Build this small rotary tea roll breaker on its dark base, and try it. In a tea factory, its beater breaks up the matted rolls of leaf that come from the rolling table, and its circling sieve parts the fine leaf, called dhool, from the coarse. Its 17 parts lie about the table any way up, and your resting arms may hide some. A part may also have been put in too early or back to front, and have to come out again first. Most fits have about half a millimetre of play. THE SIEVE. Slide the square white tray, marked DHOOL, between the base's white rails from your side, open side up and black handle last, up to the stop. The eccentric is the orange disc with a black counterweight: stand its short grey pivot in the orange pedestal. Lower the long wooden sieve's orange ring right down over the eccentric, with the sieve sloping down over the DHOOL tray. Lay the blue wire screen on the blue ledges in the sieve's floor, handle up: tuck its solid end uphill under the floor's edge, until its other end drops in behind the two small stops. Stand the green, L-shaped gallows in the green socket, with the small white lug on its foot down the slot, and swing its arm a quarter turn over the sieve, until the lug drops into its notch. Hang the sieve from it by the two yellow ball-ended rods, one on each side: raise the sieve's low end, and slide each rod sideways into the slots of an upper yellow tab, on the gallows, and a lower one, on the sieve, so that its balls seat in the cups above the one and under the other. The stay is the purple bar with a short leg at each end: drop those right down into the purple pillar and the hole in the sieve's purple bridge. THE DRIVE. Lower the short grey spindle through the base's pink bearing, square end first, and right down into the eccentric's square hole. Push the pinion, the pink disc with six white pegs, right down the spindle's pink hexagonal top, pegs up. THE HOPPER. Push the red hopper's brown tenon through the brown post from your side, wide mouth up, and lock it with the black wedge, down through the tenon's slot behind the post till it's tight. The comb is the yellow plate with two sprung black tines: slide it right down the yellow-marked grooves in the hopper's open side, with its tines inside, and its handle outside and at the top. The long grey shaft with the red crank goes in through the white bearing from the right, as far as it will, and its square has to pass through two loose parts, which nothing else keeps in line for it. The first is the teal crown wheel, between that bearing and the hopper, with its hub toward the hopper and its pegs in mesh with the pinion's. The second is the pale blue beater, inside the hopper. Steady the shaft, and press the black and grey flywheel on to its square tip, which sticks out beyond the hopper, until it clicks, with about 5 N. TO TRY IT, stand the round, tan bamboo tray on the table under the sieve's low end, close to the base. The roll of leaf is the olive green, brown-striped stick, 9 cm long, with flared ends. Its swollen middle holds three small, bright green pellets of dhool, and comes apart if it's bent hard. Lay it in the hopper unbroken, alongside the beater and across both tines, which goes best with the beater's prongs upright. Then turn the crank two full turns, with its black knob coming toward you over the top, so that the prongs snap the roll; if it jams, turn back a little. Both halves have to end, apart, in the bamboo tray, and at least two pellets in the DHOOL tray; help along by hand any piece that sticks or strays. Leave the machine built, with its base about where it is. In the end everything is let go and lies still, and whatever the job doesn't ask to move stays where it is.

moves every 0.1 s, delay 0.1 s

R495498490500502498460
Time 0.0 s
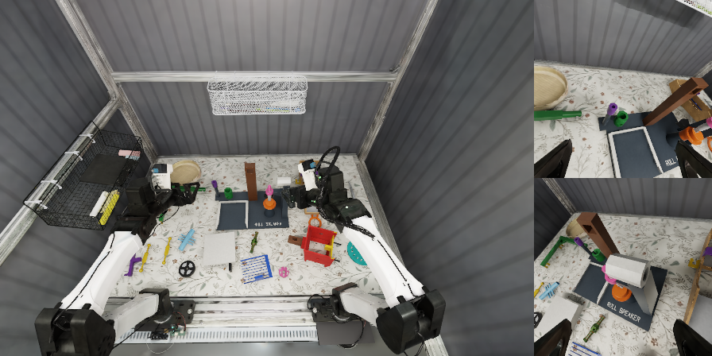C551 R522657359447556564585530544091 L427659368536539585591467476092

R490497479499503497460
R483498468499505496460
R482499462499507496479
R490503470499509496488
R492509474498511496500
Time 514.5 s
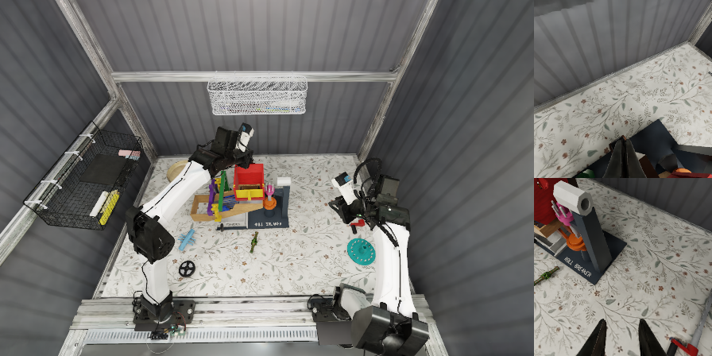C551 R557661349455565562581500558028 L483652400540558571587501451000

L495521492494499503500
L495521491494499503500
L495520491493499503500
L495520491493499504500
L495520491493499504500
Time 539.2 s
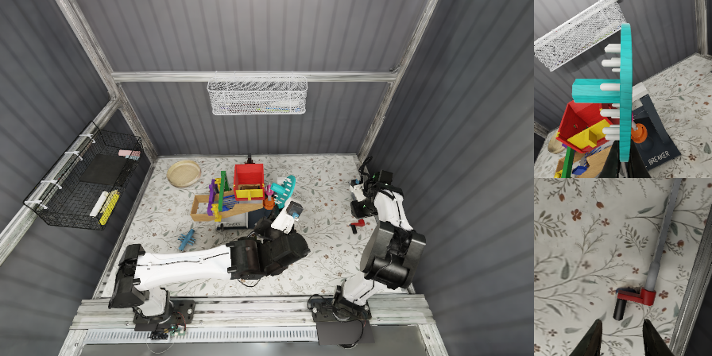C551 R594701359499596530598495518036 L508642336509520598590541483005

R520513513506510497500 L501514527493493489495
R520516512505511498500 L503514536493491485495
R519519510503511498500 L502514542493490483495
R515512508503509498500 L503517528494493490495
R514510508503509497500 L504520524494495491495
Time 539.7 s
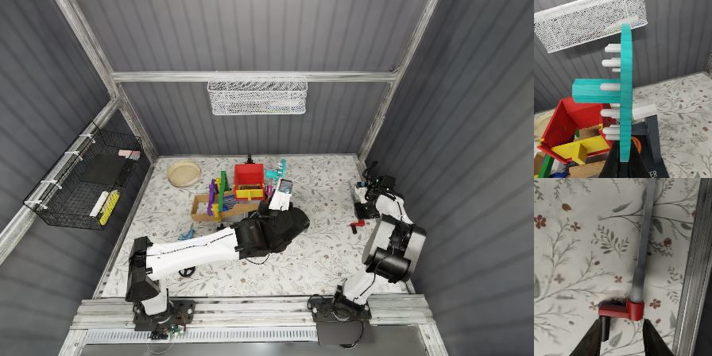C551 R599706362502595532599495510036 L506642348503523597597522492005

R514509507503509497500 L505521521494496493495
R514510506503509497500 L506521523495496492495
R511508504502507498500 L504521523495495494495
R509504504502505498500 L504522519496496495495
R507501504502504497500 L505520515496497496495
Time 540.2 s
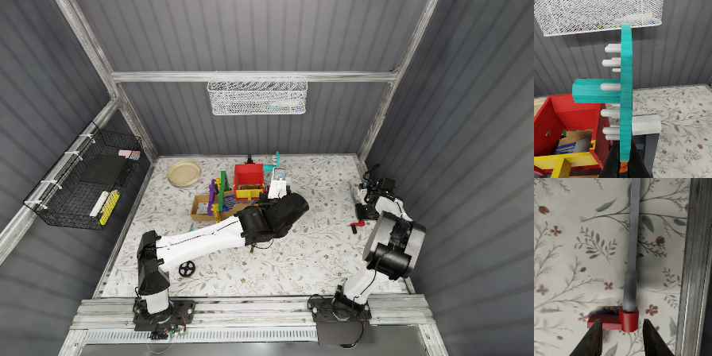C551 R601710363504594534600494503036 L506644358500526597600506499005

R506501504502504498500 L505519512496497498495
R505501503501504498500 L506517511497497498495
R505501502501503498500 L505518511497498499495
R504501501500503498500 L503520510496498500495
R503501501 L503520511496498500495
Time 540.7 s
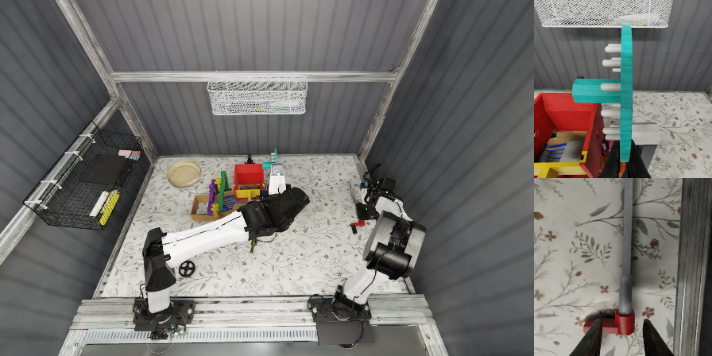C551 R602710364506594535600493501036 L507644361499527596600499502005

L504518508496498501495
L504518505497499503495
L504518502497500504495
L503518502497500505495
L503518502497500505495
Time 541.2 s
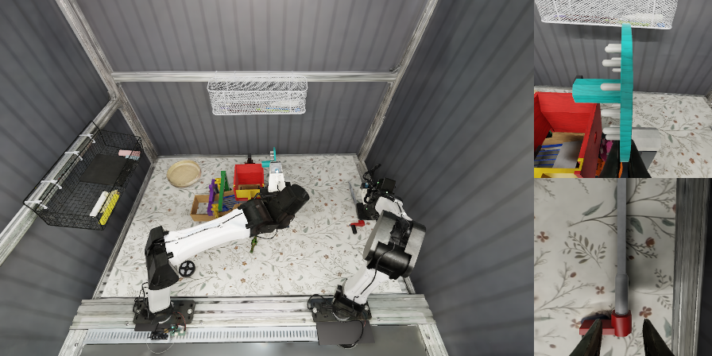C551 R603710363508594534600492499036 L507645363498527596600496503005

L503518502497500505495
L503517502497500504495
L502513501497500504495
L500507500
hold
L499496500
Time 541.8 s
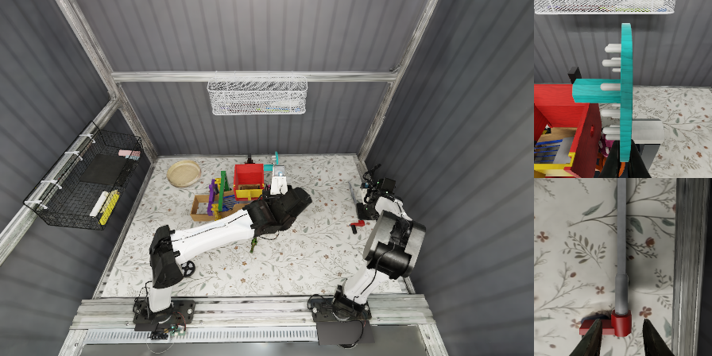C551 R603710363508594534600492499036 L508650363497530595600501503005

L499495500
L499496500
L499498500
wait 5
R500507504
R501514507
R501517508501499500500
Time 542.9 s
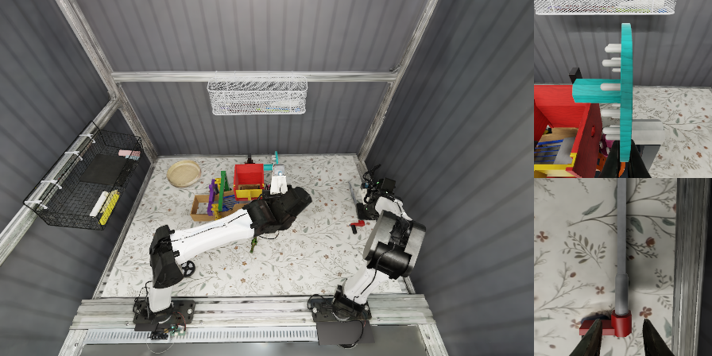C551 R604712364508594534600492499036 L508650363497530595600501503005

R501516509
R500512509
R499512507
R497513505
R496514504
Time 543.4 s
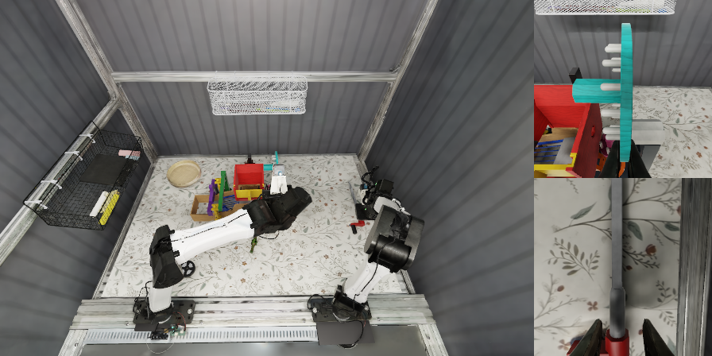C551 R605716367508593535600492499036 L508650363497530595600501503005

R496514503
R496514503
R496512501
R495509500
R495507499
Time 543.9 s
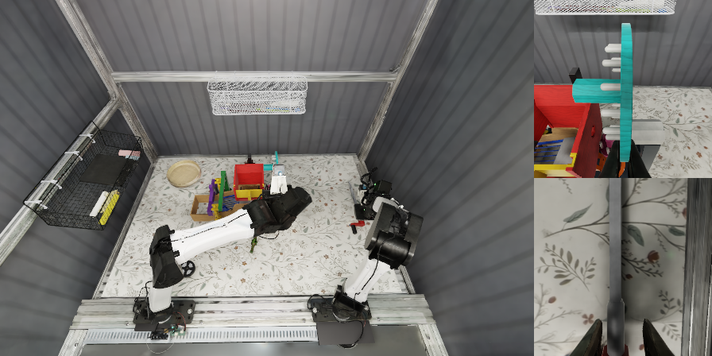C551 R605719368508593535600491499036 L508650363497530595600501503005

R495506499
R495507498
R494507497
R495506498
R497504499
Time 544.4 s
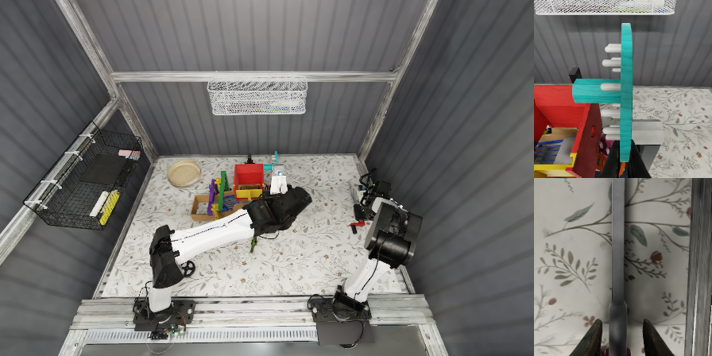C551 R605720368508593535600491500036 L508650363497530595600501503005

hold
hold
R500500500501500501464
R499500499500500501464
R499500499500500501484
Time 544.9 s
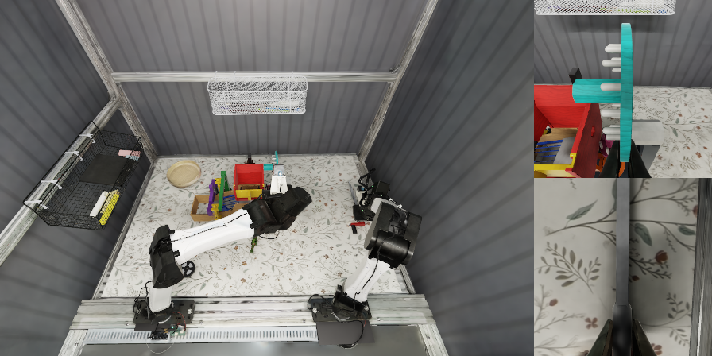C551 R604720368508593535600491500015 L508650363497530595600501503005

R500499499500500500486
R500500499500500500486
R500500499500500500486
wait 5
R500488499
R499477499
R498468499501499499490
R499460501503498498490
R499456506508494493490
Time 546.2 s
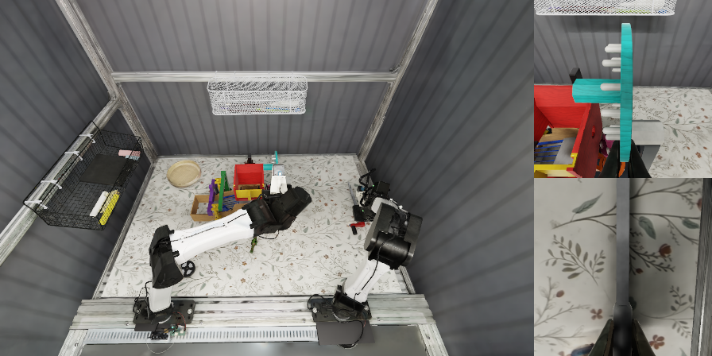C551 R603719366506594533600493500015 L508649363497530595600500503005

R499455512513489489490
R497457514517485486490
R494462512518482484490
R494465514519481483490
R495462518521480482490
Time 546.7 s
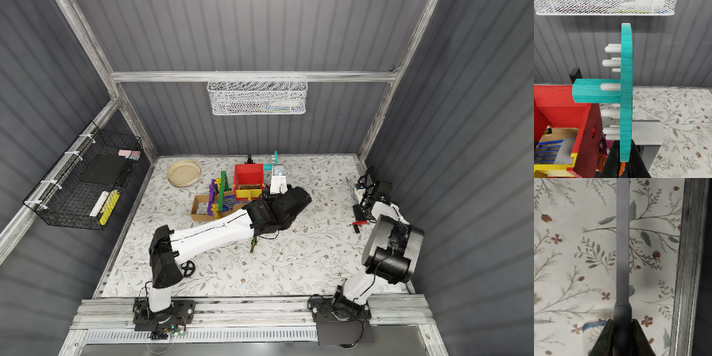C551 R600709365511589545598482513015 L508649363497530595600500503005

R496459521522480481490
R496457521523480481490
R495456521524480481490
R494455521524480481490
R494454521524480480490
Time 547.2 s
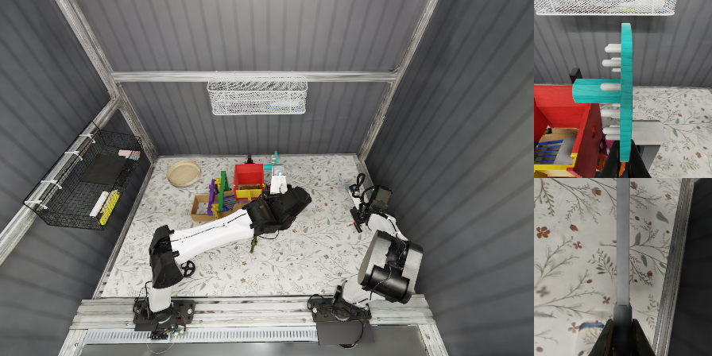C551 R597703366512577563589463528015 L508649363497530595600500503005

R494453521524480480490
R494452520524480480490
R493452519525480480490
R494451518525480480490
R493451517525480480490
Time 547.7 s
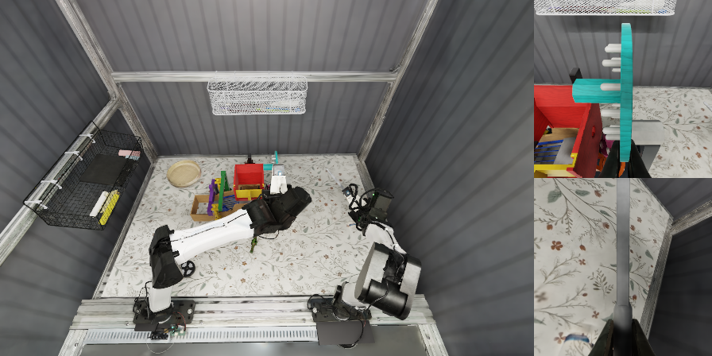C551 R593696369508563577574445537015 L508649363497530595600500503005

R494450516525480480490
R494449515526481480490
R493449514526481480490
R492449513526480480490
R491448512526480480490
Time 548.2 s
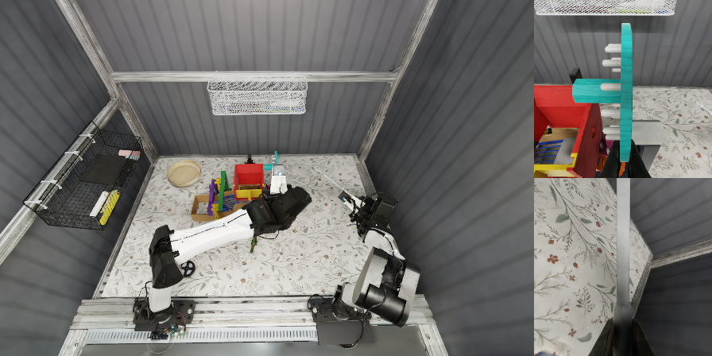C551 R590688371497544590553425539015 L508649363497530595600500503005

R491448511526480479490
R490450510525480479490
R489453508525481480490
R489456508524481480490
R489459507523481481490
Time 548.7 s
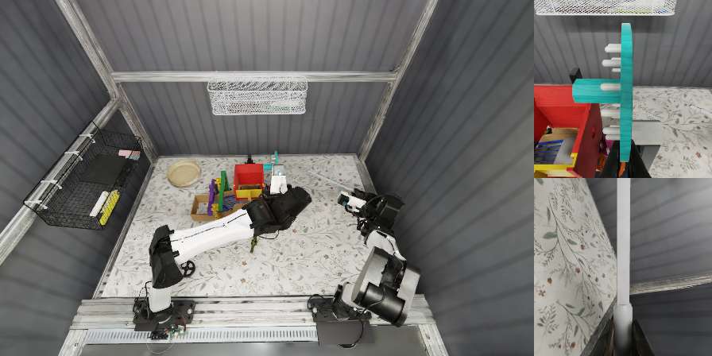C551 R586677374482525595530409529016 L508649363497530595600500503005

R490460506523481481490
R490458506523481480490
R488457506523482480490
R487455507523483481490
R487461506519488485490
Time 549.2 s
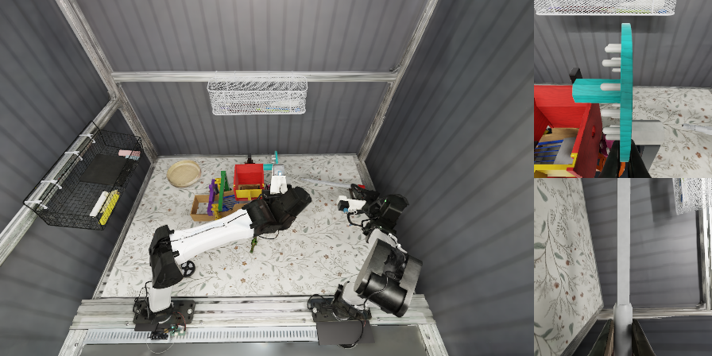C551 R582672375466513593512403519016 L508649363497530595600500503005

R488468505515493489490
R490474504511497492490
R490477504509498493490
R491479503508500494490
R491479503508501495490
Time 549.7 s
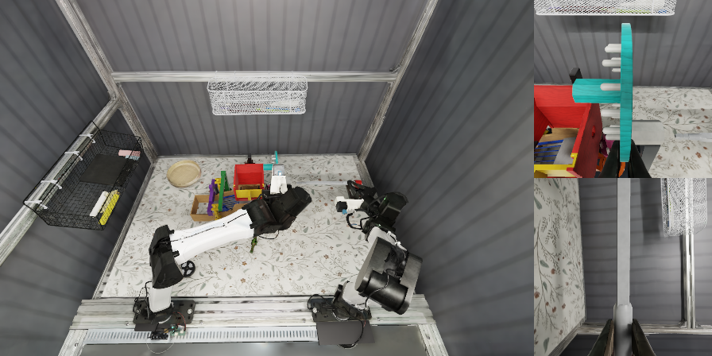C551 R577668375458508590504401511015 L508649363497530595600500503005

R493479502508501495490
R497481502507502496490
R501481502507503496490
R502482502507503496490
R502481502507503496490
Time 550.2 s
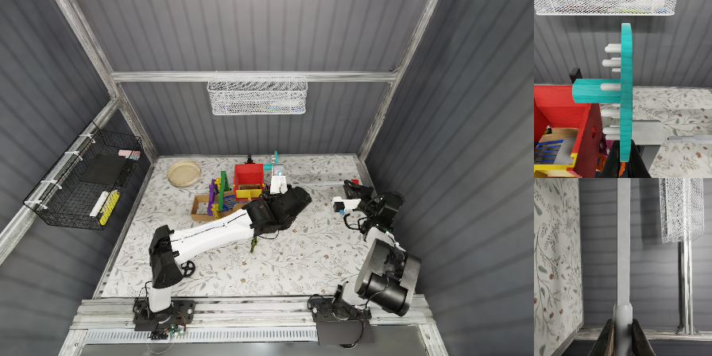C551 R575667375457508590503401510015 L508649363497530595600500503005

R502481503507503496490
R502481503507502496490
R502483503506502496490
R502487502504501497490
R501490502503501498490
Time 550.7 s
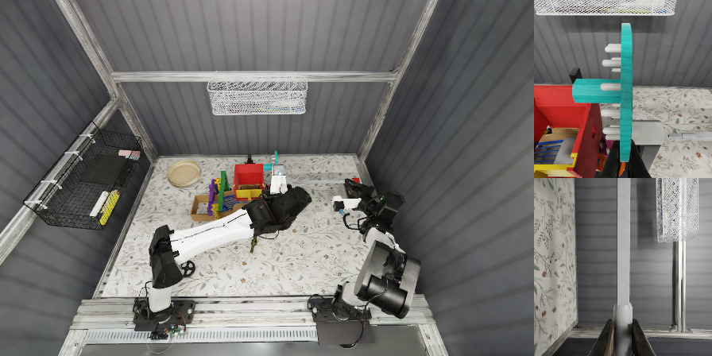C551 R575665375458505591501400506015 L508649363497530595600500503005

R501492502
R501495502
R501497502
hold
hold
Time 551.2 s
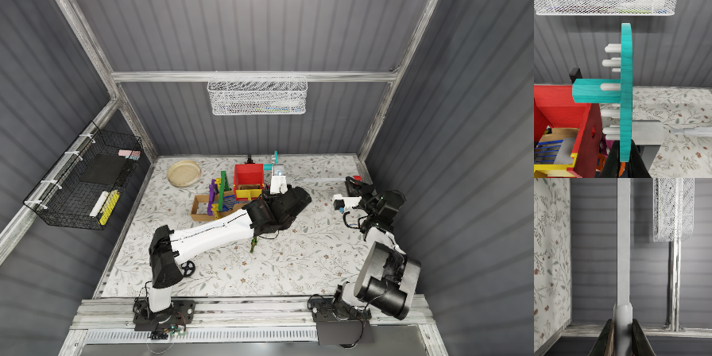C551 R575662376459504591499400503015 L508649363497530595600500503005

R500502500
R500502500
R500502500
R500502500
R500502500
R500502500
R500502500
R500502500
R499503500500500501490 L500505501
R498503500502500501490 L500509501
R497504500 L500512501501499500495
R497506500502500502490 L500511501
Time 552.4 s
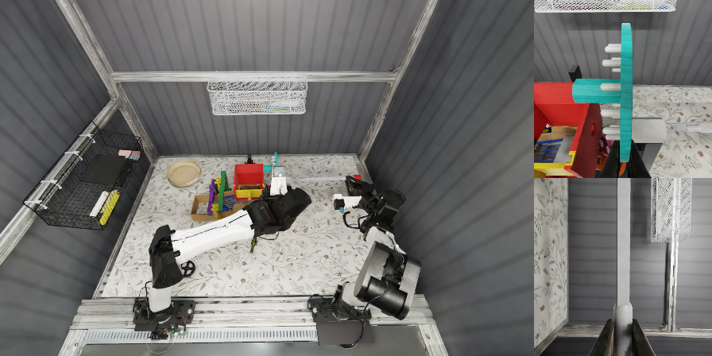C551 R575661376459502591498400501016 L508652363496531595600502503005

R496509499501500503490 L500505501
R497510499501500504490
R498509499500500504490 L501496501
R499508498499500503490 L500495501
R499507498499500503490 L502497501
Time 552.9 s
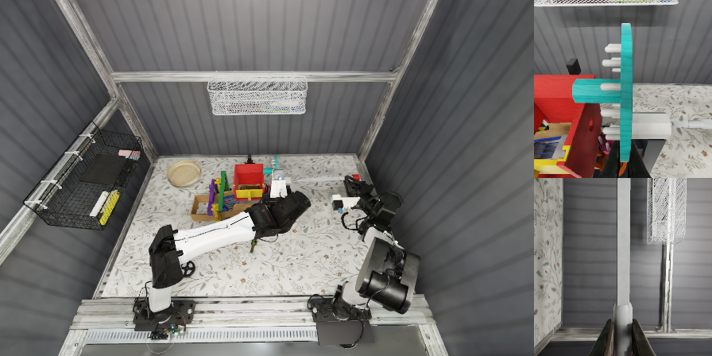C551 R574661377458498591498400497016 L508655364496530595600501504005

R499508498498501503490 L503498500
R499509498497500503490 L505500500
R500508499497501503490 L506501500
R500505500 L506501500
R500504500 L506501500
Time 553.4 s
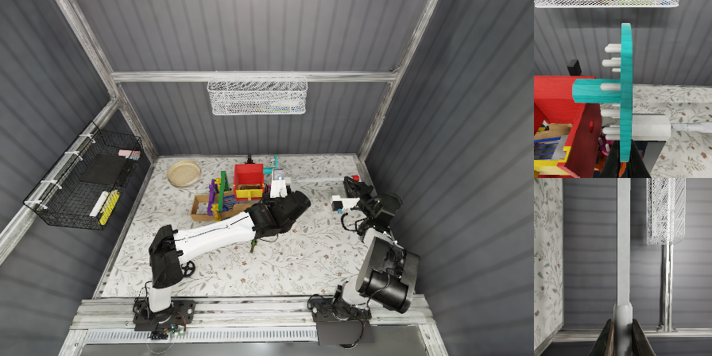C551 R574662376458498591500400497016 L508655364495529595600501505005

R500502500 L506501501
L506501501
L506506501
L505513501
L504518501
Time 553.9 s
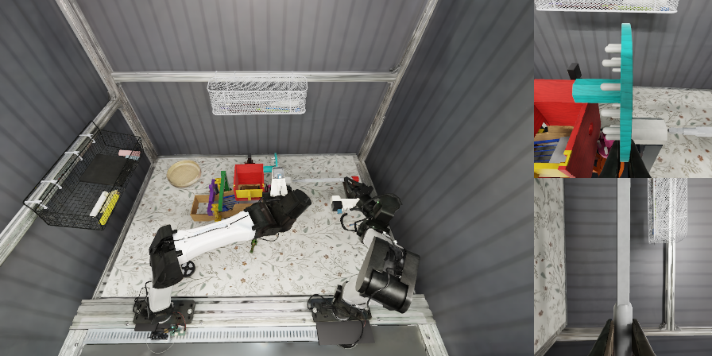C551 R574663376459498591501400498016 L508653364496528596600499505005

L503520501
L502520500
L501522500
L501522500
L501521500
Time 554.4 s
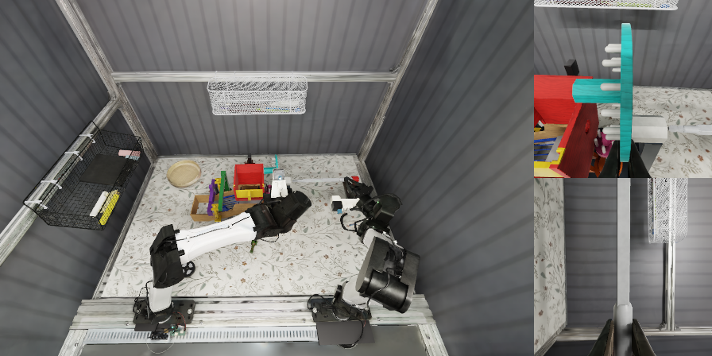C551 R574663376459498591501400498016 L508655364496528596600498505005

L501517500
L501514500
L501513500
L501514500
L501513500
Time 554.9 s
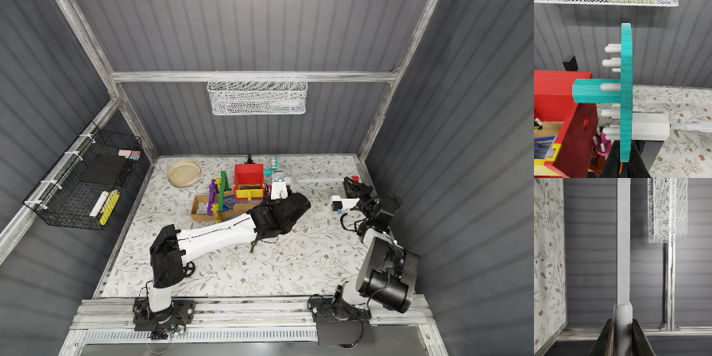C551 R574663376459498591501400498016 L508657364496528596600499505005

L501510500
L501505500
L500501500
hold
L500503499
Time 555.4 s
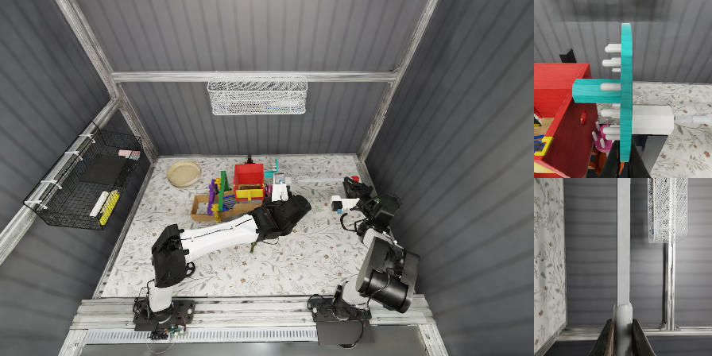C551 R574663376459498591501400498016 L509660364495529596600501505005

L500507499
L499511499
L500511500
L500510500
L501509500
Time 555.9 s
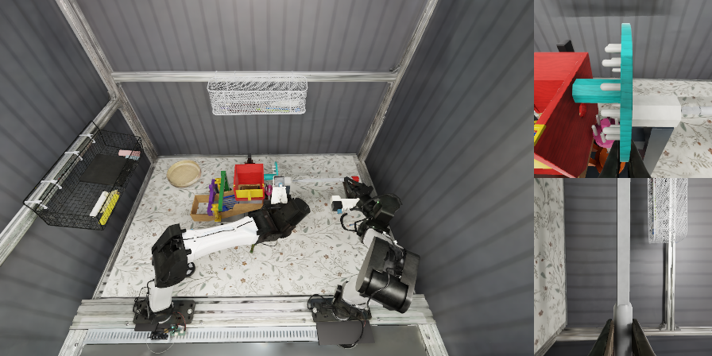C551 R574663376459498591501400498016 L508665364495530595600502505005

L501509500
L500508500
L500507500
L500508500
L500508500
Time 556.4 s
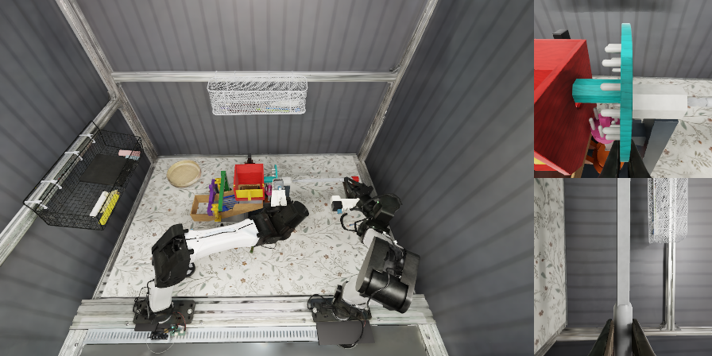C551 R574663376459498591501400499016 L508668364496529596600500505005

L500509500
L499507500
L500505500
L499503500
L499503500
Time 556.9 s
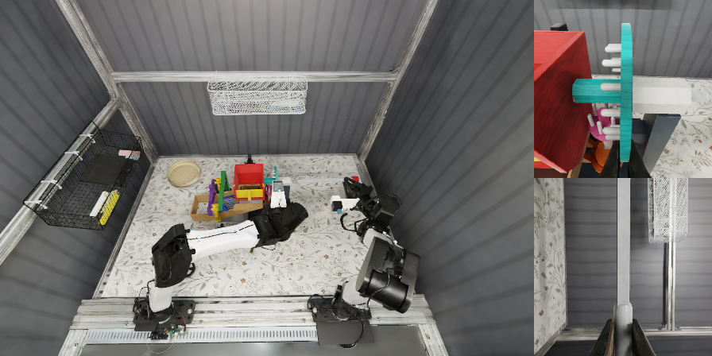C551 R574663376459498591501400499016 L508670364496529596600499505005

L499502500
L499502500
L499502500
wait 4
R499500500 L500502499
R497500500 L500503499
R496500500 L500503499
R496500500501500500490
R497500500
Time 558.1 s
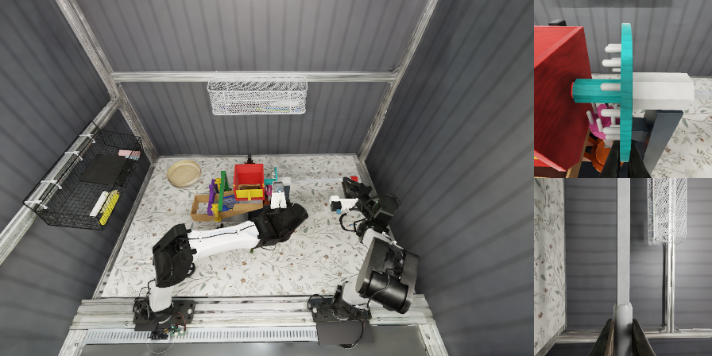C551 R573663376458498591500400498016 L508671364496529596600500505005

R498499501
R498497501
R498496501
R498497501
R498498501502502499490
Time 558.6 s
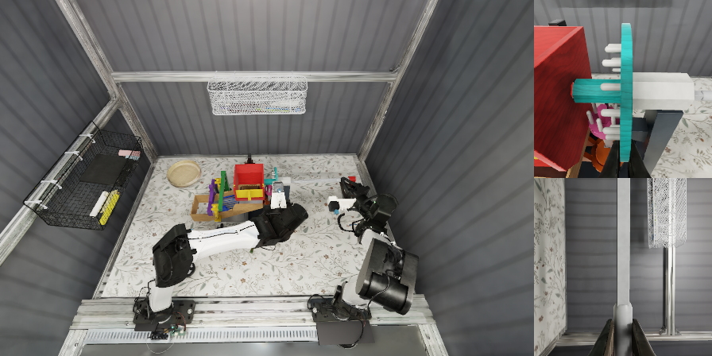C551 R571663376457498590501400498016 L508671364496529596600500505005

R498499501
R498498500
R499497500
R500497500
R502497501
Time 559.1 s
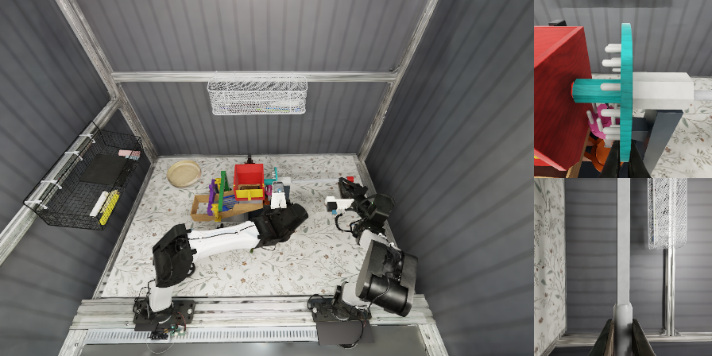C551 R569663376458498591500400498016 L508671364495529596600500505005

R502498501
R502497501
R502498501
R501498501
hold
hold
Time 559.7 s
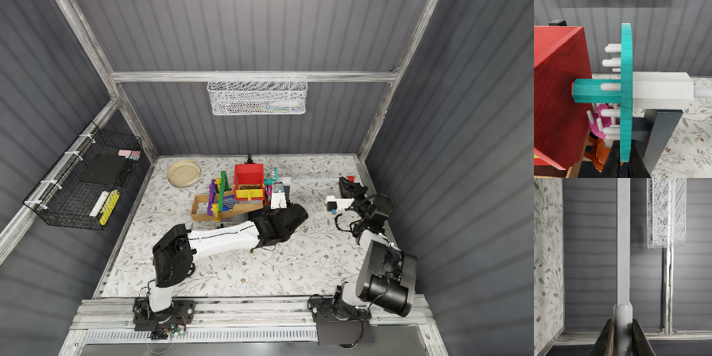C551 R570663376459497591500400497016 L508671364495529596600500505005

hold
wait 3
R498501500
R495501500
R493501500
R492501499500500501490
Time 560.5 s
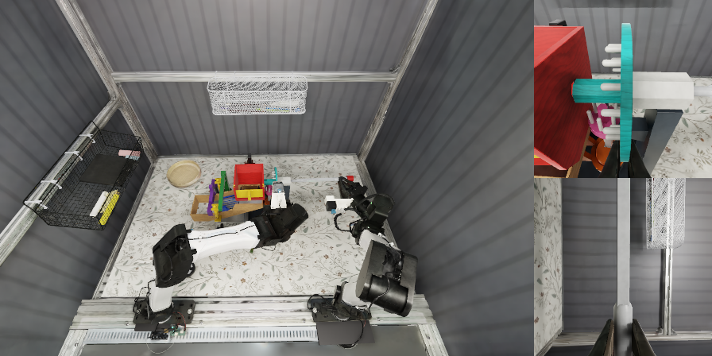C551 R569663376458497591499400496016 L508671364495529596600500505005

R493500499
R493499499
R493498499
R492499499
R492499499501500500490
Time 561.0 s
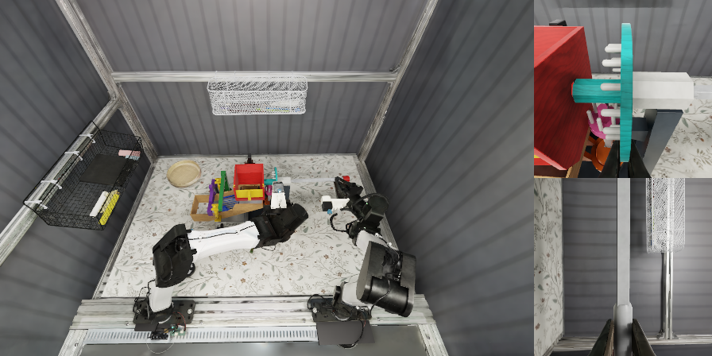C551 R565663376458497591500400496016 L508671364495529596600500505005

R493498499
R493498498
R493498498
R496498498
R498498499
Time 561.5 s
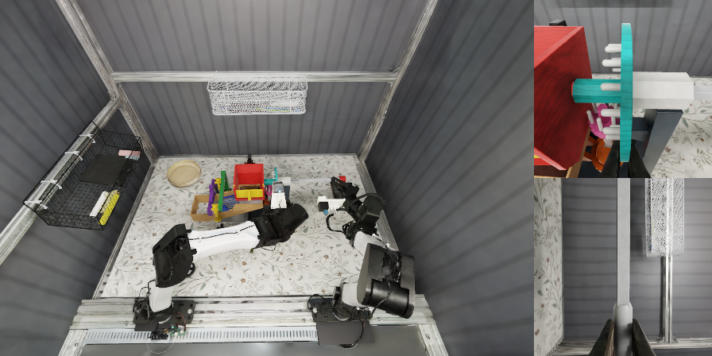C551 R562663376457496590500400496016 L508671364495529596600500505005

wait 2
R500500499 L500499499
R499500499 L500498499
R498500499499501500490 L500498499
R497500500 L500498499
L500498499
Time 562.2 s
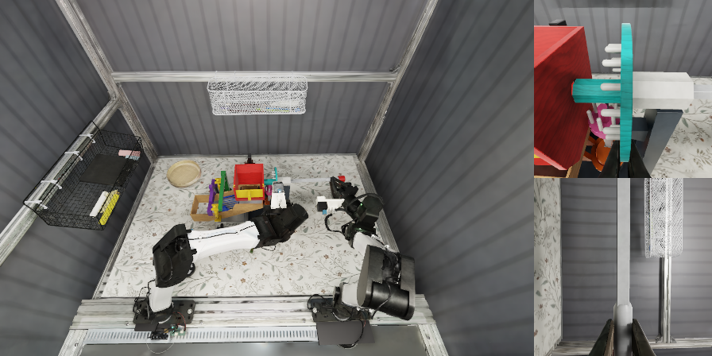C551 R561662376458496591500400495016 L508671364495529596600500505005

L500498499
R500502500 L500498499
L500498499
L500498499
hold
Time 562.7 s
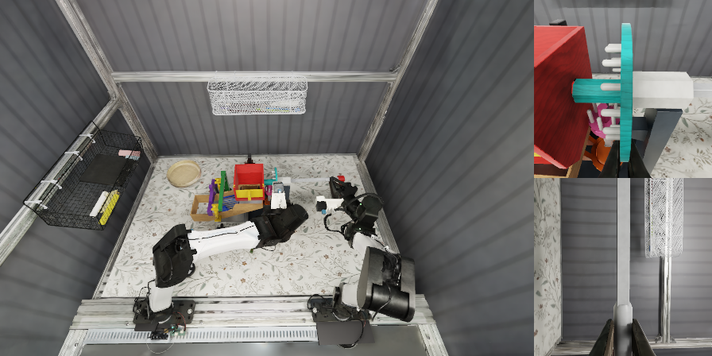C551 R560662376458496591500400496016 L508671364495529596600500505005

L500498500
L501498500
L501498500
L501498500
hold
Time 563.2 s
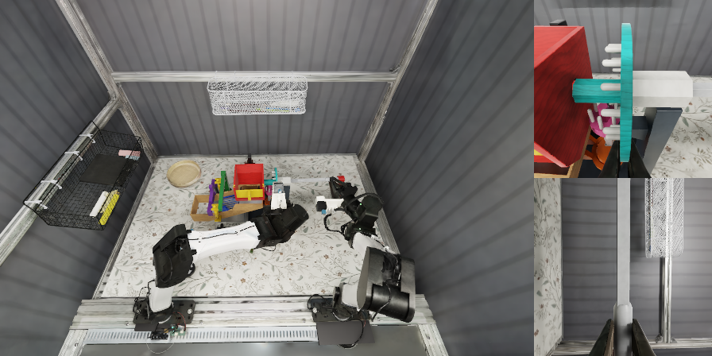C551 R560663376458496591500400496016 L508671363495529595600501505005

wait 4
L500498501
L500496501
L500497501
L500497501
L500497501
L500497501
L501497501
L501497501
L500497501
hold
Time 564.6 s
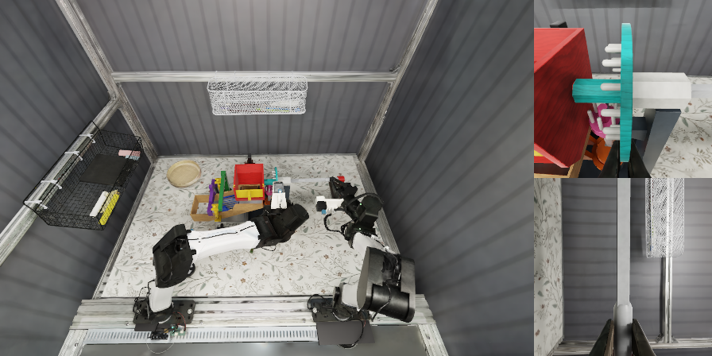C551 R560663376458497591500400496015 L508670363495529595600501505005

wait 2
R498500500
R496500500
R494500500499500499490
R494500499
R494499499
R494499499
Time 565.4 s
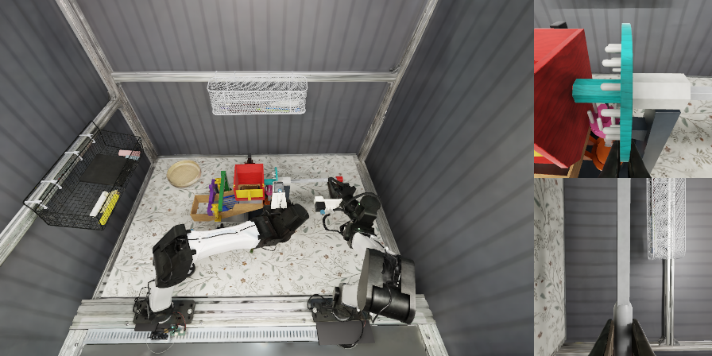C551 R559663376458498591500400498015 L508670363495529595600501505005

R493499499
R494499499500500500490
R496499499
R498500499
hold
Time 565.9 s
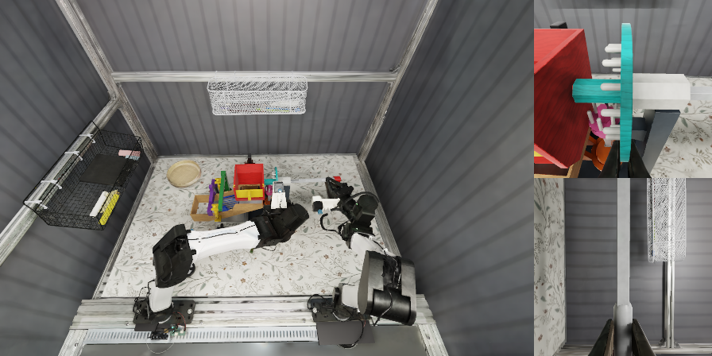C551 R557663376457498590500400498015 L508670363495529596600501505005

hold
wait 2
R497499499
R495499499
R493500499
R493500499
